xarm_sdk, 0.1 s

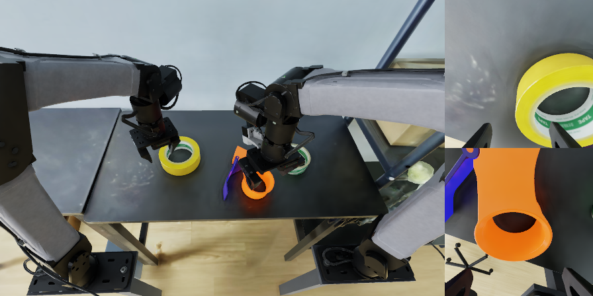R 183 -105 86, -12 0 -99, 41 -91 -5, 92. L 275 172 64, -3 2 -100, 50 -87 -3, 57. Camera -85 26 567, 60 -4 -80, -3 -100 2
right.set_servo_cartesian([182.7, -104.9, 85.6, -177.0, 6.4, 24.8])
right.set_gripper_position(850)
left.set_servo_cartesian([275.3, 172.2, 63.9, -178.2, 0.9, 29.9])
left.set_gripper_position(526)

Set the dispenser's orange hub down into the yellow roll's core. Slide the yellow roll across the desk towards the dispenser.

right.set_servo_cartesian([182.5, -98.0, 52.6, -176.6, 6.7, 25.5])
left.set_servo_cartesian([275.4, 168.3, 42.6, -179.2, 0.2, 29.9])
left.set_gripper_position(520)
